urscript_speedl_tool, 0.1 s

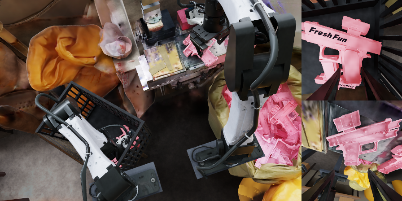R 116 627 387, 2 99 -16, 82 8 57, 74. L -264 1082 119, 12 98 14, 76 -1 -65, 47. Camera 694, -11 94 32, 99 12 0

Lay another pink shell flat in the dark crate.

speedl(in_tool([0.000, 0.000, 0.000, 0.00, 0.00, 0.00]), a=5) # right
rq_move(48) # right
speedl(in_tool([0.019, 0.008, 0.019, -0.03, 0.06, 0.03]), a=5) # left
rq_move(166) # left
